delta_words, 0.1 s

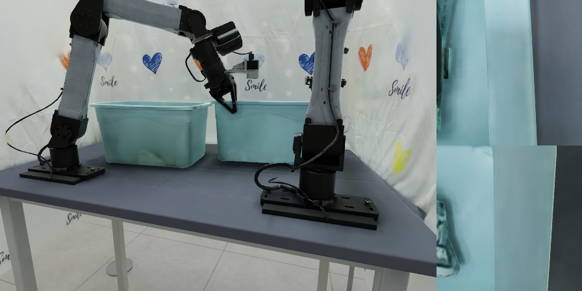R 297 52 742, -5 99 13, 97 8 -23, 13. L 41 46 698, 44 89 -11, -26 1 -97, 14. Camera 214, 0 21 98, 100 0 0

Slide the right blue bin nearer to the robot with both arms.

R left 2 up 10 near 28 tipaway 4 tipright 2 close 13 L left 7 up 16 near 27 tipaway 1 ccw 1 tipright 2 close 14
